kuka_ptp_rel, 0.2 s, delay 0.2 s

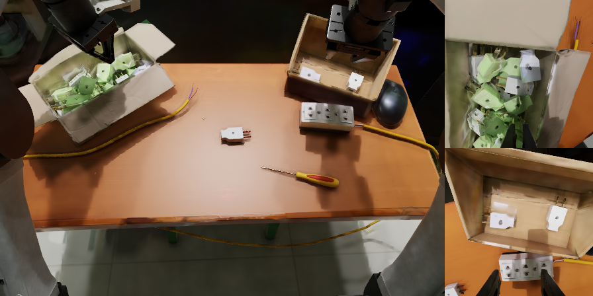R joints 0 113 101 -63 2 15, 438 -241 134, 26 -4 -97, -26 -96 -3, 41. L joints -1 129 127 -84 9 41, 447 190 134, 6 -16 -99, -68 -73 8, 9. Camera 28 3 564, 46 -3 -89, -4 -100 1

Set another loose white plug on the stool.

R: GRIP(40.5)
L: PTP_REL {A1 -0.02, A2 0.15, A3 0.11, A4 0.04, A5 0.00, A6 -0.03}
L: GRIP(8.4)
